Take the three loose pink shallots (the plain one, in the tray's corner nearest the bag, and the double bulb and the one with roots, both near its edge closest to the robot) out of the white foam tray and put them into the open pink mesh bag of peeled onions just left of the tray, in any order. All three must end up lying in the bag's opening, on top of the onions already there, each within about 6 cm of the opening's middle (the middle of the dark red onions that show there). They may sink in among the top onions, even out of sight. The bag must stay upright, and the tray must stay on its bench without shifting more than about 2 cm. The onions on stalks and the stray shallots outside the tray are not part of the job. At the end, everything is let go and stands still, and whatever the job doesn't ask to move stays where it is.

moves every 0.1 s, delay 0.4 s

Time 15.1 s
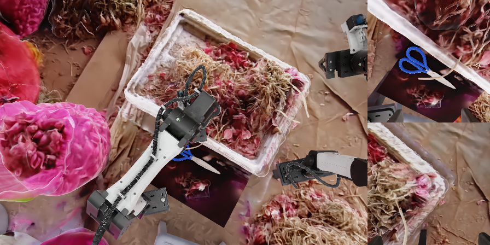C577 R612689340491589545598500521094 L512719294507599514599492509057

L544520508501521504500
L534517506501517503500
L520512504501511503500
L514509503501507502500
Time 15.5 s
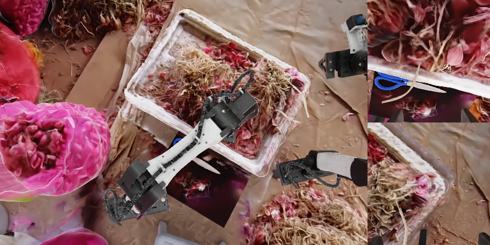C577 R612689340491589545598500521094 L535728297506599510598497478057

L510508502501505502500
L509508501500504502500
L509508501500503502500
L509508501500503502500
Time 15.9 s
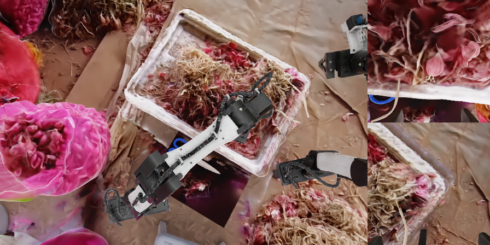C577 R612689340491589545598500521094 L543731298505599509594498465057

L506508500500503502500
L503505500
L501502501
hold
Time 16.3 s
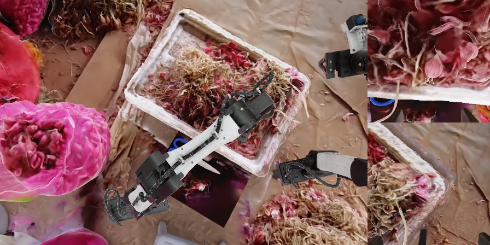C577 R612689340491589545598500521094 L544731298505599510593499463057

hold
hold
hold
hold
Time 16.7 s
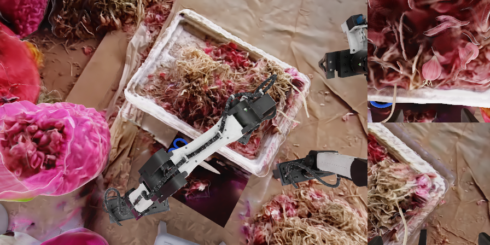C577 R612689340491589545598500521094 L545733298504599510592500461057

L500510500
L501521500499500501500
L500535499498500502500
L498546498497500504500
L498547498497500503500
L500542499
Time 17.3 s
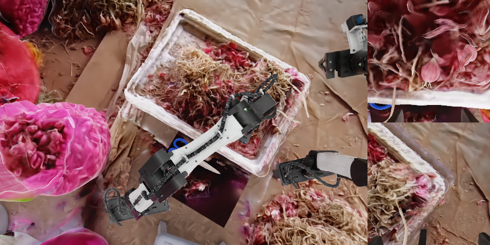C577 R612689340491589545598500521094 L546733299505599511592500461057

L500534500
L501529501
L500523500
L499520500
